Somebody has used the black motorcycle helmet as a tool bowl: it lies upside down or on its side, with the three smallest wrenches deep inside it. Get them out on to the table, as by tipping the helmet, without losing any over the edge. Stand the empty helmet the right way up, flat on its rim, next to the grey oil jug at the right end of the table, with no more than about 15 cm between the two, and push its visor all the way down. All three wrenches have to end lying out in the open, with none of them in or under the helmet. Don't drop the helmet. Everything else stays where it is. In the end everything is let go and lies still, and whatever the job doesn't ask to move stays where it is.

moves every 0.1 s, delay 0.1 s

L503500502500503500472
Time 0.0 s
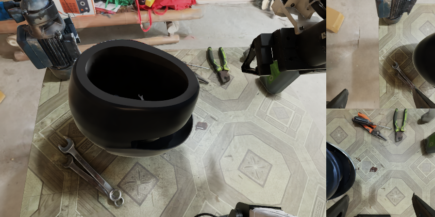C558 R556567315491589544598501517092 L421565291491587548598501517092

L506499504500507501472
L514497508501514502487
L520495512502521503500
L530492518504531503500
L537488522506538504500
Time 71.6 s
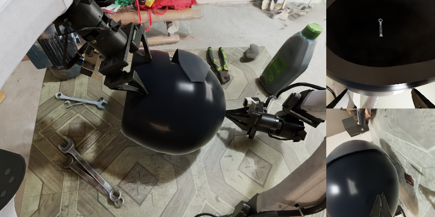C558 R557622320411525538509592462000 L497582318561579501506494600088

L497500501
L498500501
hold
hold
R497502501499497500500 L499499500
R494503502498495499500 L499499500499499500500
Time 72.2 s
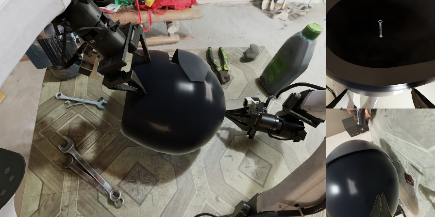C558 R557622320411525538509592462000 L497583318561579501506494600088

R489507505497490497500 L499498500499498500500
R485511506496486496500 L500496500498497499500
R483515506494485496500 L500496499498497499500
R484517505494484496500 L501494499498497499500
R488511503496489498500 L498500500497497500500
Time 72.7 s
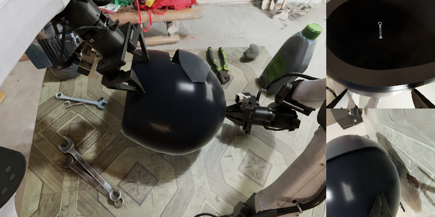C558 R552622322407528524516589458000 L496583319560580501505495600088

R491507502499494500500 L497505502497497502500
R491502502500497502500 L494510503497497504500
R490499503500498503500 L493515504497497505500
R487497504500498504500 L489518503496497505500
R485496506501498504500 L486520501495497505500
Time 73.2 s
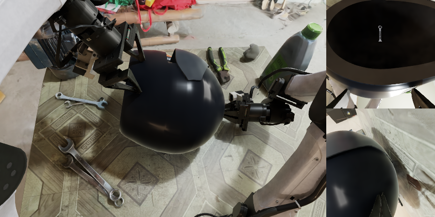C558 R549623322406530517520588457000 L493584320557582502502496600088

R481498505500496504500 L482522499494498503500
R478501505499494503500 L480522496493498501500
R477502508499494503500 L480526494492498500500
R476502510499494504500 L481529492491499500500
R471489517499498510500 L486532489489500497500
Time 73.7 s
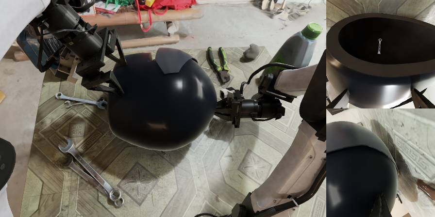C558 R541622323405528509522589459000 L482590321554584501495503600088

R465476524500501515500 L490537486487500495500
R460459524502502517500 L488538487487500491500
R456447521503501517500 L489536488488502488500
R452446509505496513500 L488533489492505487500
R448442501508492510500 L484533489494506487500
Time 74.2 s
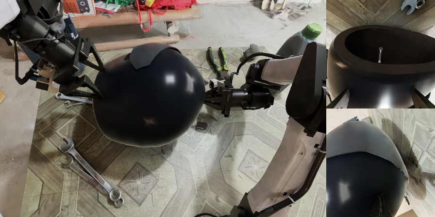C558 R533615329402520506516590460000 L469595321560580500487509599088

R500500500500500500500 L500500500500500500500
R500500500500500500500 L500500500500500500500
R501506500 L508498501
R497505501 L504499500
R497507502498499503500 L505500499
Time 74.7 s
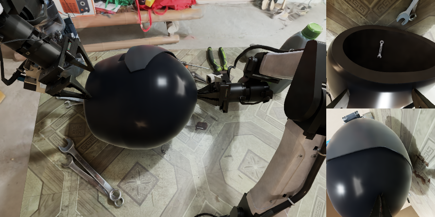C558 R531612328402522503519591463000 L463596321560580501487509599088

R498508503 L506499499
R498508504 L506499499
R498505504 L506499499
R498504504 L506499499
R498504504 L506499498
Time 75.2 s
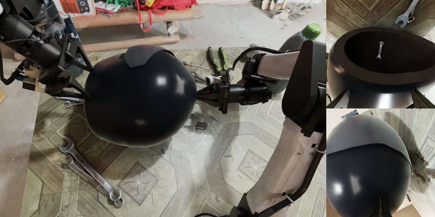C558 R530613328402520502518590461000 L463596322558581501486508599088

R498504504 L505499498
R498503503 L505499498
R498501502 L505499498
R498500502 L505499498
L504499498
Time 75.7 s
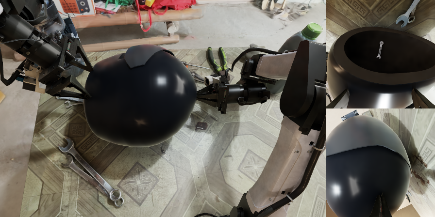C558 R530614329402520502517590461000 L463596322559581501485509598088

L504499498
L504499498
L504499498
R503501500500500500514 L504499498
R507502500500500500510 L504499498
R512502499506499500540 L504499498
R517501498513497500540 L503500499
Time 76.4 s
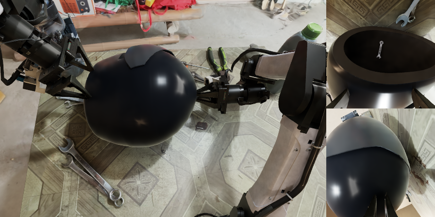C558 R531614329402519501517590460018 L463596322559581501485509599088

R516501496529493498540 L503500499
R513502493543489497540 L502500499
R510501489555485495530 L502500499
R508501487562482494512 L502500499
R507500486567480494500
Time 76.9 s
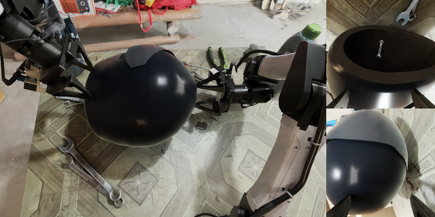C558 R533614328402518501518598500087 L463596322560580502486509599088

R505497484571479493500
R503495483572478492500 L500499499
R501493481571478492500 L498497498
R498494480562480492500 L499495498501502502500
R497495482555482493500 L499492497502503503500
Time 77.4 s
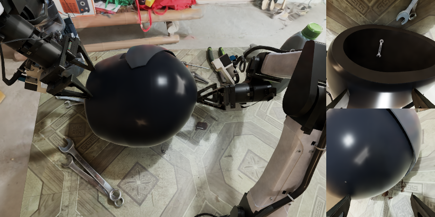C558 R533613326403524499514563576087 L464596322560580502486509599088

R496495484541486494500 L500491497502504504500
R496495486530490495500 L500492498503504505500
R495496488518493496500 L499494500504504505500
R493495489509496497500 L497495500504503504500
R495496490504497498500 L497495500503502503500
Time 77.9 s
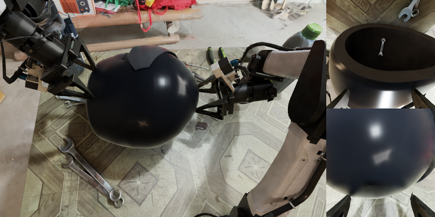C558 R532612324404529498505522597087 L465594321559581500488509599088

R496495491 L497495500503502503500
R497496491 L497495500503502503500
R497496492 L497495500503502503500
R497495492 L497495500502502502500
R498495492 L497495500
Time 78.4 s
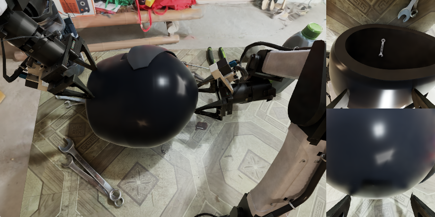C558 R531612324405530498504520598087 L465594320558582500490508599088

R499496493 L496496502
R501497496 L495498503
R502499498 L494498503
L494499503
L495499503
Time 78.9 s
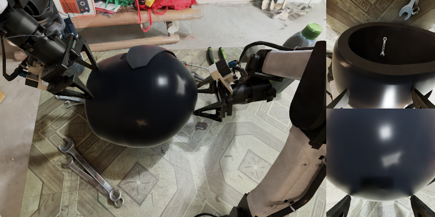C558 R530611322405530497503519598087 L466593320558582499492507599088

L496500502
L497500502
L497500502
L497500501
L497501501
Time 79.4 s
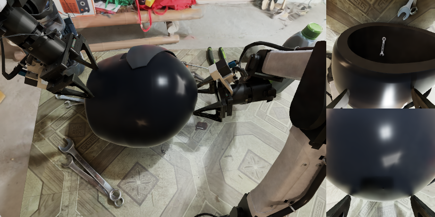C558 R530611322405530497503519598087 L466593320557582500492506599088

L498501501
hold
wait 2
R497500500498499499500 L502503501499499502500
R495499499496498499500 L504505502497498504500
R494496501497499500500 L505509500496498504500
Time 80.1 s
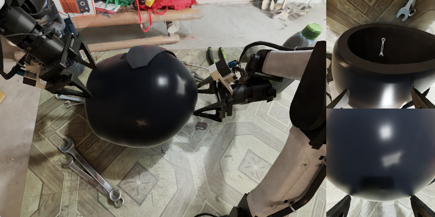C558 R530611322405531496503520598087 L465593320556583500491506599088

R491493502498500502500 L506512499495499503500
R490491503499500503500 L507514498494500502500
R488489503500500504500 L506516498494501501500
R489490503501500504500 L505515498495501501500
R491491503501499503500 L505512498495500500500
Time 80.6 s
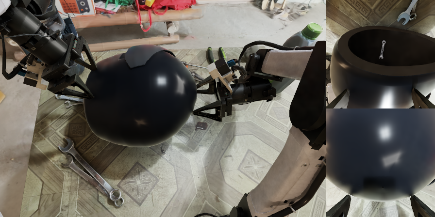C558 R529611322405530496503523597087 L465594321554584499489508599088

R491491503501499503500 L505512497495500500500
R491491503502499503500 L506511497495501500500
R491492504502499503500 L506511497495501500500
R491492504502499503500 L506511498496501500500
R491492504502499503500 L505511498496500500500
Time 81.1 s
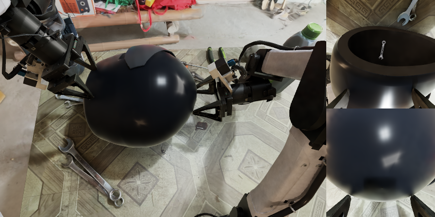C558 R529610321405530496503524597087 L465594321554584499489508599088

R492493504502499503500 L506511497496501500500
R493495503502500503500 L506510496495501500500
R493496502502500503500 L506510496496501500500
R493496502502500503500 L506510497496501500500
R493496502502500503500 L506510496496501500500
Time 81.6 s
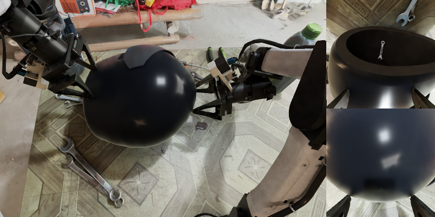C558 R529609322405530495503524597087 L465595321553585499488508599088

R493496502502500503500 L506510496496502500500
R493496502502500503500 L506510495496502500500
R493496502502500503500 L506510496496502500500
R493496502502500503500 L506510496496502500500
R493496502502500503500 L506510496496502500500
R493496502502500503500 L506510496496502500500
R493496502502500503500 L506510496496502500500
R492493503502500504500 L505511497496502499500
R490491503502501505500 L505512497496502499500
R487487504503501506500 L503514497495502498500
R485483504503501507500 L501515496495502497500
R481479505503501508500 L496516496495501495500
R478476506503500508500 L494517495494500494500
R477475506503499508500 L493516495494500492500
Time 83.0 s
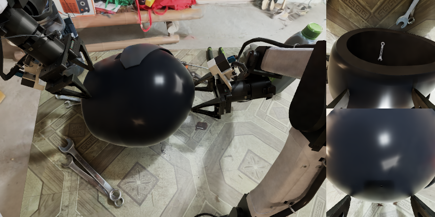C558 R528608322404528496503523597087 L463595321554584499488509599088

R476474506504499508500 L493516495494500493500
R477474505504499508500 L494517495495501494500
R478475503504499507500 L496517495495501494500
R481478503505499506500 L499517495495502495500
R482480502504499506500 L501516495495502496500
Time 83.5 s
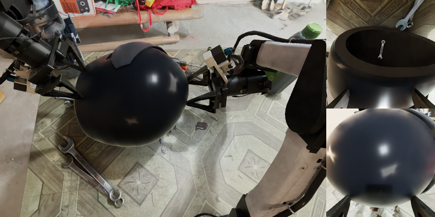C558 R523602324403524496501523597088 L458596321560580501485511598088

R485485502504499505500 L504515495495502497500
R486487502504499505500 L505515495495502498500
R487488501504499505500 L506515495495502498500
R487489501504499505500 L506515495495502498500
R487489501504499505500 L506515495495502498500
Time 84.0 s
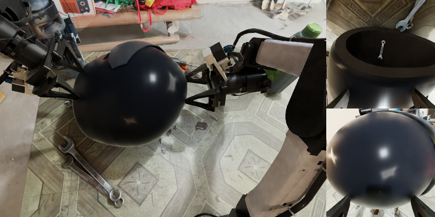C558 R522601324403523496501522597088 L457596321561579501485511598088

R488489501504499504500 L507515495495502498500
R488489501504499504500 L507515495495503499500
R488490501504499504500 L507515495494503499500
R488490501503499504500 L507515495495503499500
R488491501503499504500 L507515496495503499500
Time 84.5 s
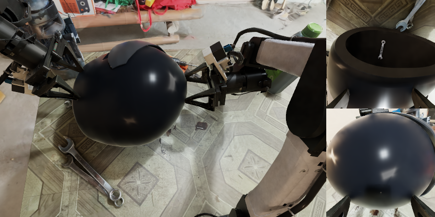C558 R521600324403523496501521598088 L457596321561579501485511598088

R488491501503499504500 L507514496495503499500
R488491501502499505500 L507515495495503499500
R489492501502499505500 L507515496495503499500
R489492501502499505500 L507515496495503499500
R489492501502499505500 L507514496495503499500
R489492501502499505500 L507515496495503499500
R489492501502499505500 L507515496495503499500
R489492501502499505500 L507515496495503499500
R489492501502499505500 L507515496495503499500
R487493500501498502500 L507516496495503499500
R486493498501497500500 L508518496495504499500
R483490497500497498500 L505519496496505499500
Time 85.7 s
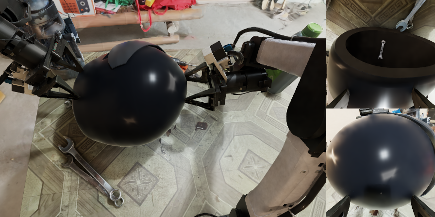C558 R521600324403524496501521598088 L457596321561579501485511598088

R479487496500497496500 L502520495496506500500
R475484495499497496500 L499520495497507501500
R473483493496498496500 L498521496498508502500
R471484493495498498500 L498521496499509503500
R470485493494498498500 L498521496499509503500
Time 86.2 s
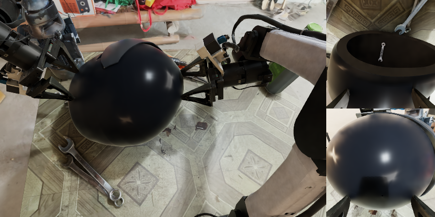C558 R518595324406534497502515599088 L453597320560580501486510599088

R474490493492499500500 L502520497498509503500
R478495494491499500500 L506518498498508502500
R481499494492499500500 L510517498497507501500
R483502494493499501500 L511516498497506500500
R485504494494498501500 L513515498497506499500
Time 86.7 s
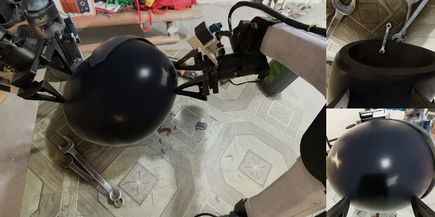C558 R513590324407536498504517598088 L449599320555583501488507599088

R488506495493498501500 L515514498497506497500
R489508495494498502500 L517513499497505497500
R489508495495497502500 L517513499496505497500
R489508495495497502500 L517513498496505497500
R489508495495497502500 L517513499497505497500
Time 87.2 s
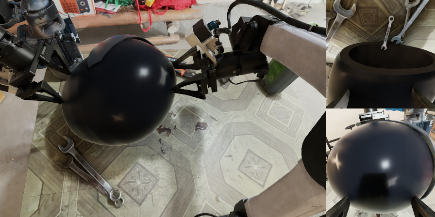C558 R512589324407537498505518598088 L448599320554584501489506599088

R489508495495497502500 L517513499497505496500
R489508495495497502500 L517513498497505496500
R489508495495497502500 L517513498496505496500
R489508496496497502500 L517513498496505496500
R489508496496497502500 L517513499497505496500
R489508495495497502500 L517513499496505496500
R489508495495497502500 L517513498496505496500
R500500500500500500500 L500500500500500500500
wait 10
R493500497499498502500 L507503500499501498500
R488501494498497503500 L513506500498502496500
R486500493497496502500 L513507500498502494500
R485500492496496502500 L513508500498502492500
R482499494497495501500 L510510500499503490500
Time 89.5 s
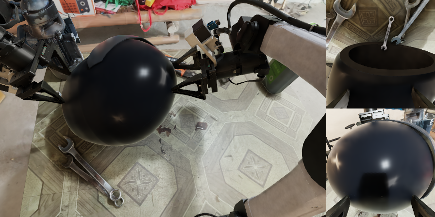C558 R512589323407538498505518598088 L448599320553585500489507599088

R479498495496495499500 L508512500499503487500
R472493497497493500500 L504513499498500484500
R467490498497492501500 L502513497498498482500
R463491500497492502500 L501512495497495481500
R463494502495492502500 L501511494498494480500
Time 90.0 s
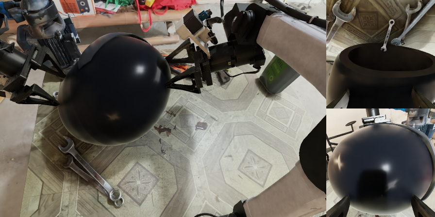C558 R507584324409540495502515599088 L443602319561579502487508599088

R469501504493494500500 L505508496499495481500
R475507505493496499500 L508504498501496482500
R482511504492498498500 L510502501503498485500
R486513503492499498500 L512500502503499488500
R489516503493499498500 L514499503503500490500
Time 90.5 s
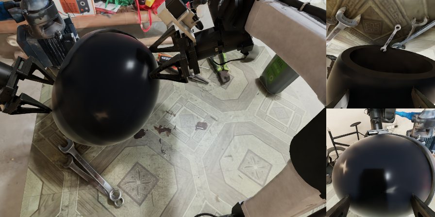C558 R498578324409539491496514599088 L438606317570572505481511598088

R492518504493499498500 L515497503502500491500
R493518503493499498500 L515497503502500491500
R493518504494499498500 L515497503502500492500
R493518504494499498500 L515497503502500492500
R493519503494499498500 L515497503502500492500
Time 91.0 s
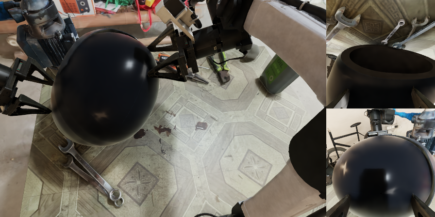C558 R498577324409539491496514599088 L438607316571570506481511598088

R493519503494499498500 L515497503501500492500
R494518502494499498500 L515496503501500492500
R494518501493499498500 L515496503501500493500
R494518501493499498500 L515497504502500493500
R494518501494499498500 L515496504502500493500
R494518501494499498500 L515496503501500493500
R494518501494499498500 L515496503501500493500
R493517501493499496500 L514497503501500492500
R492515501494499494500 L513497503501500491500
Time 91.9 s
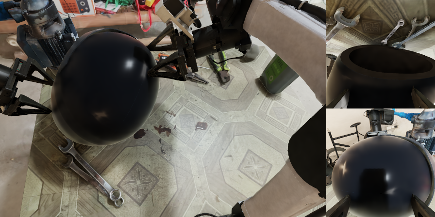C558 R497577325409539491496514599088 L438607317571570507481510598088

R488513501495498492500 L510499503502500490500
R486512500495498489500 L508500504502500490500
R484512500496498488500 L507501503503499490500
R484512501496499487500 L506501504503499489500
R484512502496500487500 L507500504503499489500
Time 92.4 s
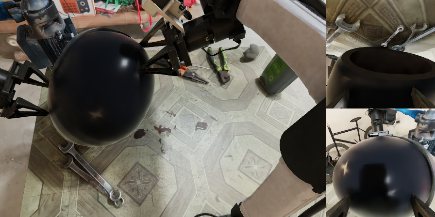C558 R493575324412546488494513599088 L436609316572569506481511598088

R484513503496500487500 L507500504503499489500
R485514504495501487500 L508499505504499489500
R486515506496502487500 L508497505504498489500
R487517507496502488500 L508496504505498488500
R489518507496503488500 L508494504505497488500
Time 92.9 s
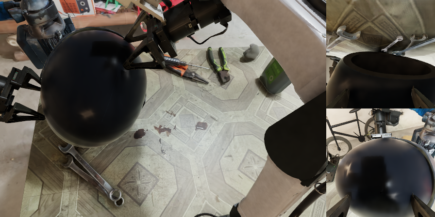C558 R485572323417554486492512599088 L433613315574567505483512598088

R492519508496503489500 L509492505506497488500
R495520508496504489500 L509490506506497489500
R498521510496504490500 L509488507506497489500
R501522510495504490500 L509487507506497490500
R504523511495504491500 L508485507506496491500
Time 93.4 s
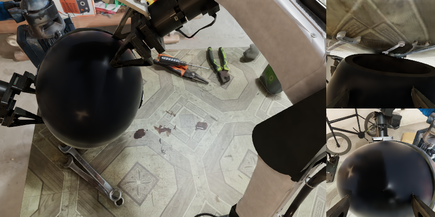C558 R479569321421559486491511599088 L433617315578563505484512598088

R505524512496505492500 L508483507506496491500
R506524513496505492500 L508483506506496492500
R506524512496505492500 L508483507505496492500
R506524512496505492500 L508482507505496492500
R506523512496504493500 L507483507505496493500
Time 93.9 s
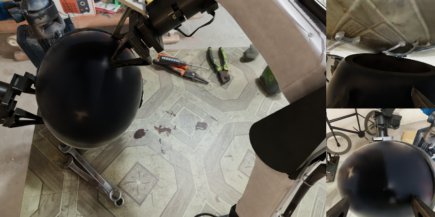C558 R479570322422560486492512599088 L433617315579561505484512598088

R505522510495503494500 L507484507505496493500
R504520508496503495500 L507485507505496494500
R504518506496502495500 L507485507504496494500
R503516503496502496500 L507485507504497495500
R503515503496502496500 L506485507504497495500
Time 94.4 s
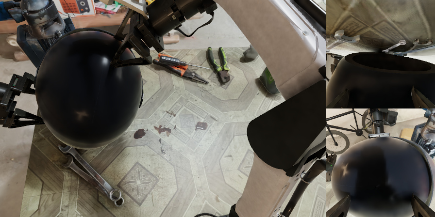C558 R480571324423562488494512599088 L433617315580560506484512598088

R503515503496502496500 L506485507504497495500
R503515503496501496500 L506485507504497495500
R503515503496501496500 L506485508504497496500
R502515503496501496500 L506485507504497496500
R502515502496501496500 L506485507504497496500
R502514502496501497500 L506486507504497496500
R502514502496501497500 L506486507504497496500
R502514501496501497500 L506486507504497496500
R502514501496501497500 L506486507504497496500
R504514502496501496500 L506485507506497494500
R506514502496500496500 L506485507507496493500
R511514502496500495500 L507483507508496492500
R515515503496500495500 L508482506508496492500
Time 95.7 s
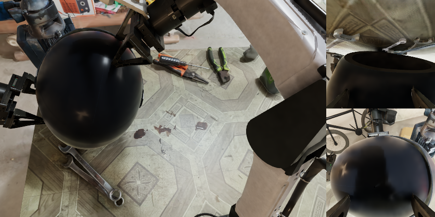C558 R481572324423563488494512599088 L433616314581558507484511598088

R517515503496500495500 L508481506507497495500
R517515503497500495500 L508480506506497497500
R514514502498499495500 L506481506505498499500
R511513502499498495500 L505482505503498501500
R507512501499497496500 L507485505502498500500
